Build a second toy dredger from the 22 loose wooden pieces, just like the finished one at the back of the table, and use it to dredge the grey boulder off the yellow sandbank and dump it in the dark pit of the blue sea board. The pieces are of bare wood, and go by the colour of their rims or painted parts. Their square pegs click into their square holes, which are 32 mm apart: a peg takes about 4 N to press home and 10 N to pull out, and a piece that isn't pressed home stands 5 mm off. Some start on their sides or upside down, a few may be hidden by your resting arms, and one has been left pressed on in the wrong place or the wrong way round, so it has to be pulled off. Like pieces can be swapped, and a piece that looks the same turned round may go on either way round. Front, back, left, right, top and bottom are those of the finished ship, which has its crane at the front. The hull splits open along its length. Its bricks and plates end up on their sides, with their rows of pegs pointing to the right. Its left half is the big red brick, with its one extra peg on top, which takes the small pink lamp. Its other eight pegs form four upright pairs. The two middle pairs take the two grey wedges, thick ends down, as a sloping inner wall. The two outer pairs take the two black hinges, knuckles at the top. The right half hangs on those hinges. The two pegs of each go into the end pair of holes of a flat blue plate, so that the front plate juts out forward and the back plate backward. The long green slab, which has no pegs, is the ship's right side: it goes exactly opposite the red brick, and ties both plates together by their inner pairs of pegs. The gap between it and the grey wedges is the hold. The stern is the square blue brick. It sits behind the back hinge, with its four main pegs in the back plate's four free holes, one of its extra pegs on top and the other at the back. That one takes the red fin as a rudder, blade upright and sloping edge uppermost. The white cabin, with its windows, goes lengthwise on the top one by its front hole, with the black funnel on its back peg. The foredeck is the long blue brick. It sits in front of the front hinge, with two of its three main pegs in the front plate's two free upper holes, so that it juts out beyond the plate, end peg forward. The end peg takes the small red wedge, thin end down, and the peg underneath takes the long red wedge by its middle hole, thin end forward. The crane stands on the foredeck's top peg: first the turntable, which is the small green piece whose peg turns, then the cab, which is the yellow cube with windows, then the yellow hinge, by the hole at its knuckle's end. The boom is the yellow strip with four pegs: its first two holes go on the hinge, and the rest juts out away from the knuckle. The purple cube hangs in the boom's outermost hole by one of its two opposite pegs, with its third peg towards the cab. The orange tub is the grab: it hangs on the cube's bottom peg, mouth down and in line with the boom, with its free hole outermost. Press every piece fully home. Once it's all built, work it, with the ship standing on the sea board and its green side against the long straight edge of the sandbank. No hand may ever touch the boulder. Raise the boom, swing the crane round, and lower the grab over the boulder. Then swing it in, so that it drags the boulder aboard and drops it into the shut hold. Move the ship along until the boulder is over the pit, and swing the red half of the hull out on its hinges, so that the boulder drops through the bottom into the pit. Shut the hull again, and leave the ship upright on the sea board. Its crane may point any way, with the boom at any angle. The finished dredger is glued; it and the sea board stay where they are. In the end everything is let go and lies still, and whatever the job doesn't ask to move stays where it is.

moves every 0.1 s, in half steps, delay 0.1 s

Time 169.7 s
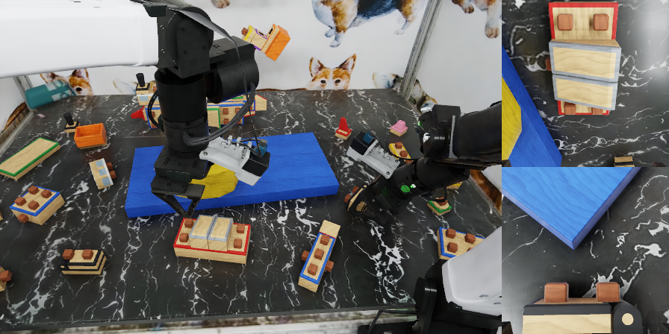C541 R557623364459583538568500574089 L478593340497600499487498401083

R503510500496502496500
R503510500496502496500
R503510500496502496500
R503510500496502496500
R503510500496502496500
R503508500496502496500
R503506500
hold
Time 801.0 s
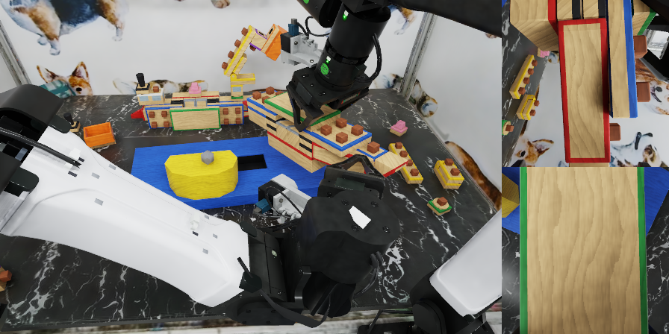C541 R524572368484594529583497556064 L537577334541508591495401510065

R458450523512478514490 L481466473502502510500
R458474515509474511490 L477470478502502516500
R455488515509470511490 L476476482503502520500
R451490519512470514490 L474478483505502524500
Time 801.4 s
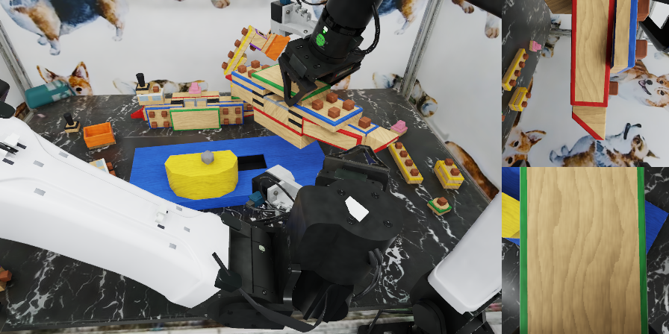C541 R519567371477592530577498564064 L534569330543508590498400509065

R447484524517468517490 L474480483506502525500
R440478528522468521490 L473480485506502528500
R438478529524468521490 L471482486506502528500
R435480529524468521490 L470482488506504531500
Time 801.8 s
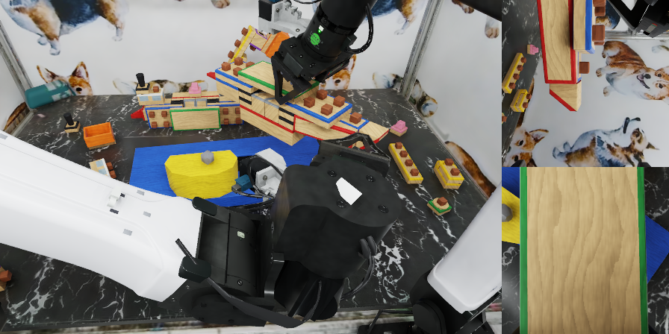C541 R515566373469589532569498572064 L531563328543509590506400507065

R435484527524466521490 L469484489506504531500
R435488524523466522490 L469486489506504531494
R435492521523466522490 L469488489506504531494
R434492520524466521490 L469490489508504532493
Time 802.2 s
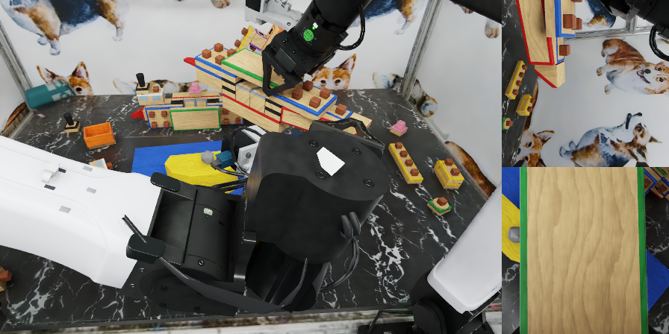C541 R509564376459584535559495580064 L526557326544510589516401503060

R434486520526466522490 L467490491508504532500
R432482518529464525490 L464490491508506532494
R434478517530464526490 L463490492509506534500
R435478515532464525490 L463490492508506535494
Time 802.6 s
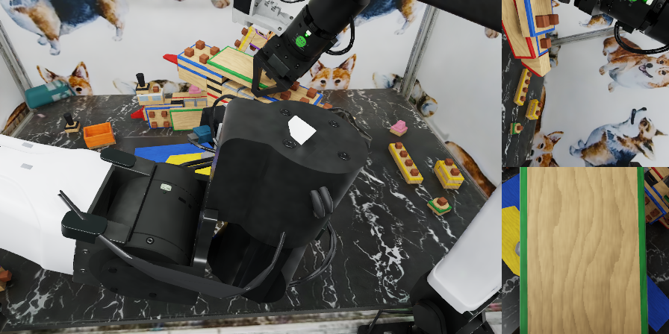C541 R503566378450579535548491587064 L520551325545512588528404498053

R437470511533466526490 L466492492508506535500
R435464510536464526490 L466494492508506535494
R436460505536464526490 L466492492508508535500
R438456504537464528490 L465490494508508532495
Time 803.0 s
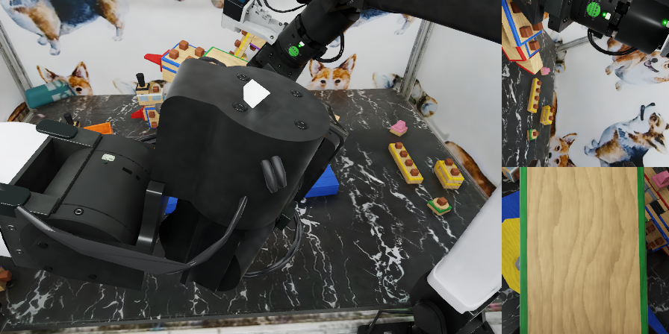C541 R499567379444575536538485591064 L514547324545514588539408495047

R439454502539464529490 L465488494508508532500
R442452500539464529490 L467490494506510534494
R443448495540464530490 L467492494506510534500
R443440493542464532490 L469492495506512534500
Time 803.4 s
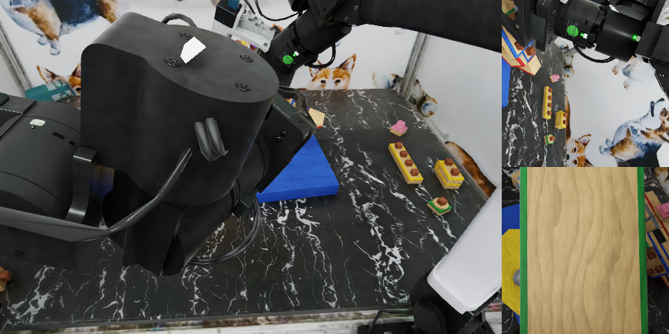C541 R494569381436568535527477594064 L507544324546517587552415489040

R445436488544462532490 L469488495506512531500
R446432484544462532490 L469488495506512531500
R447428483546462533490 L469488495506512531500
R450426480546464533490 L470492496505512532500
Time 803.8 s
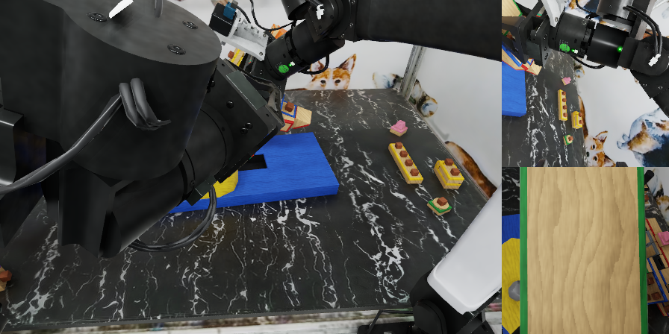C541 R490569381429562534518469593064 L501541323547520586561422485040

R452426478547464532490 L469494498505512532500
R454428475547464532490 L470496499503512531500
R456428474549462533490 L470498499503512531500
R458428471549462533490 L470498499503512531500
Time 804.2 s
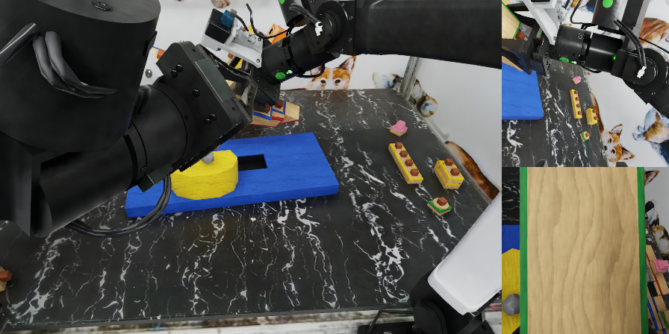C541 R487569380423554533509459591064 L495539323549523584569431479040

R460426470549464533490 L470498502503510531500
R463424467550464532490 L470500505503510531500
R463422464552464533490 L470502505502510532500
R465422461552464533490 L472504506502510532500
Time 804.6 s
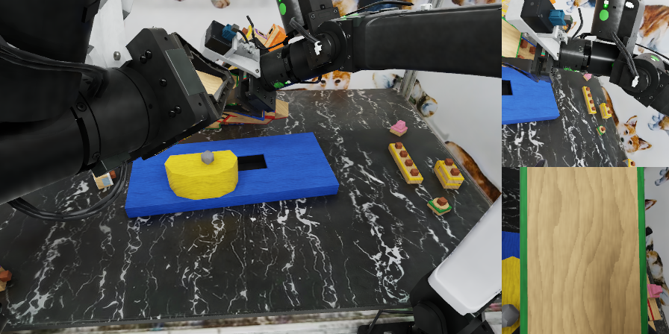C541 R484569378416546530501447585064 L489537323549528582577442474040

R468424458552464533490 L473504505501510531500
R471426455551464530490 L476508505499512533500
R474426455551464530490 L476508505498512531500
R475428451553466532490 L479510505498512531500
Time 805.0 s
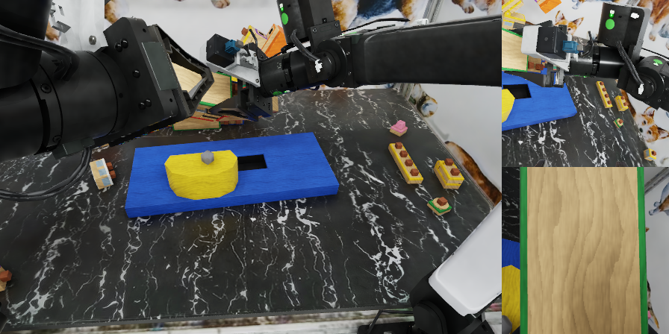C541 R482569376412539527496437578064 L485536324549533581582451471040

R478430451553466532490 L480512503495512531500
R481432448551466530490 L483512503495512531500
R482432447551466530490 L486514503493512530500
R485432447554468530490 L489518503492512531500
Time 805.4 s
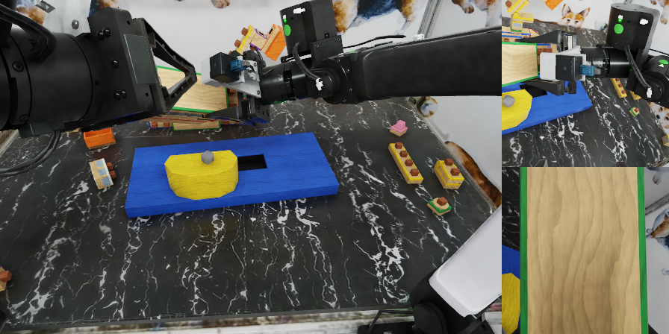C541 R480569372407530522491426566064 L481536325548541578586462467040

R486434442554468530490 L492522503491512533500
R489436439553468529490 L497524503489510531500
R492438439553468529490 L500528503488510533500
R496442438553468529490 L501530504486510531500
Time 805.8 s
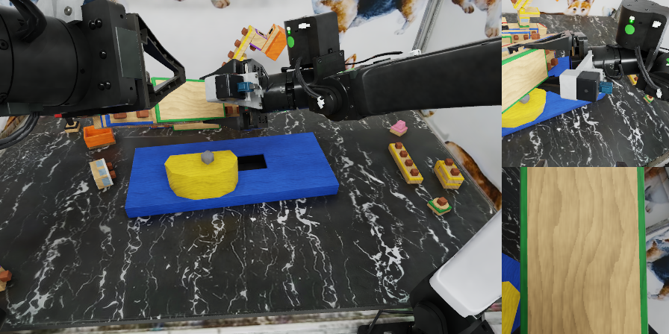C541 R479569368404522516490416554064 L479537326545549574589472464040

R497446436553470529490 L501530504484510531500
R500452436551470527490 L503532503482510530500
R502456435550472526490 L506532503481510529500
R503458433550472526490 L506536503481508529500
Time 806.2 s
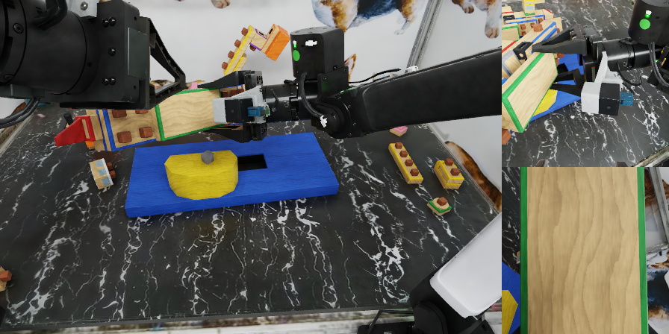C541 R479570364402516511489410542064 L479538327542558570590479463040

R504460432550474526490 L507538504479508527500
R507464432551474525490 L507540504478506526500
R510466432550474523490 L509540506478506526500
R513470432550474523490 L509540506476506524500
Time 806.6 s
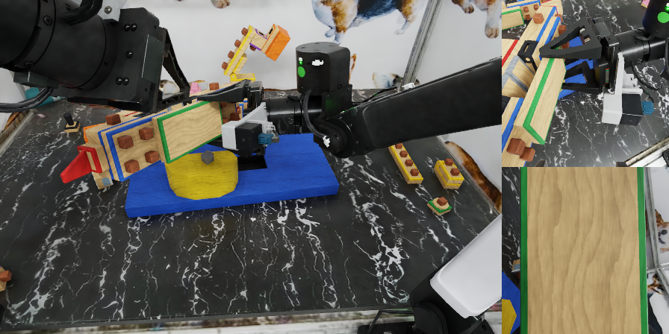C541 R480572357401510503491404525064 L480542329536569563592487462040

R514474430549476525490 L509542506476504524500
R516484429547476523490 L507544504476504524500
R516490432544478523490 L507544504478502523500
R513488440539482521490 L504538501481502517500
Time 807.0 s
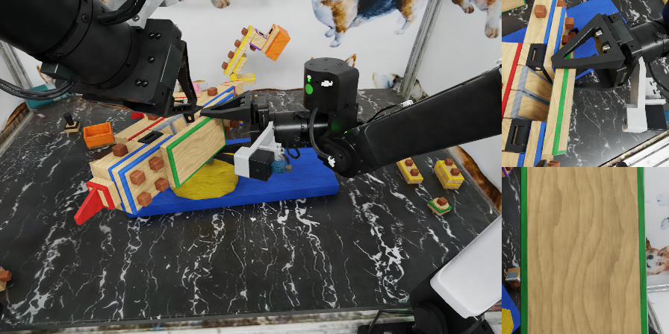C541 R482574350400505496495401511064 L480547330529577556592493462040

R509482456530486518490 L503538503482500519500
R505480469521490512490 L503538503483500517500
R505482477516494510490 L506536506485498516500
R505488480511496508490 L503536506485498516500
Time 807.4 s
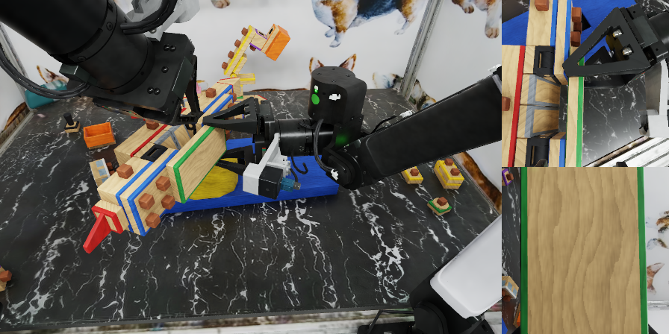C541 R482573348400502493498400503064 L481550330525582552592496462040

R504488482510496507490 L503532506488498513500
R504488482509496508490 L501530504488498513500
R504488482509496508490 L501530504489498514500
R504488482509496508490 L503534506489496514500
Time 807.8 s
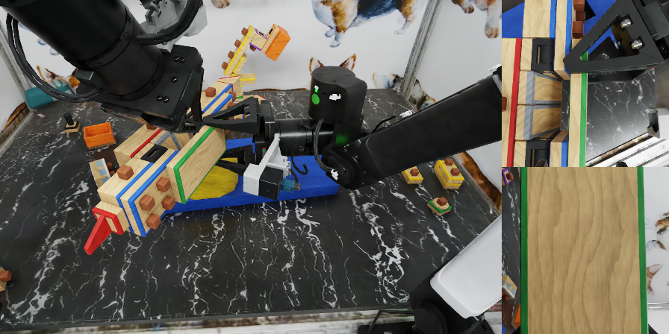C541 R482573348400501493498400502064 L481553331520585548592500462040

R504490482507496507490 L503528506490496510500
R504492482506496506490 L501520504493496507500
R504492482506496506490 L500516503494498506500
R505492483506498506490 L501516501494498506500
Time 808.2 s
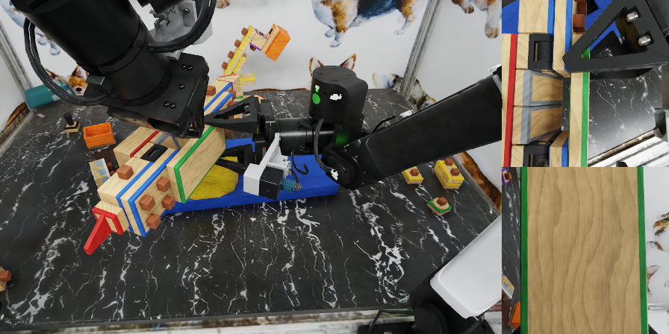C541 R482573348400501493499400502064 L481555331519586548592501462040

R505492483506498506490 L501516501494498506500
R505492483506498506490 L501516501494496506500
R505494483506498506490 L500516503494496506500
R505494483506498506490 L501516501494496506500
R504492484506498506490 L501516501494496506500
R503488486507498507490 L501516501494496506500
R503486486507498507490 L500516503494496506500
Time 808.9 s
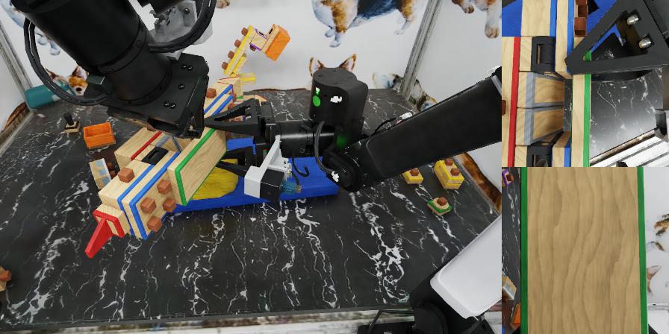C541 R483573347400501492499400501064 L481555331519586548592501462040

R503488489506498506490 L501516501494496506500
R503488491504498504490 L501514501494498506500
R503490491 L501512501494498503500
R504490493 L501510501494498503500
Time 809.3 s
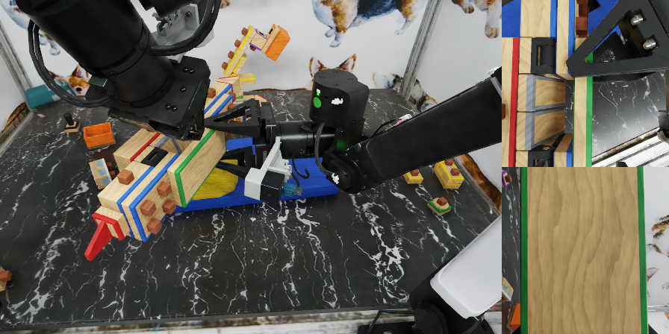C541 R483573347400501492499400501064 L481555331518586547592502462040

R504490493 L500510503494496503500
R503490494 L500508503497496503500
R503490494 L500508503
R503490494 L501508504
R503490494 L501508504
R503490494 L501508504
R503490494 L501508504
R503490494 L501508504
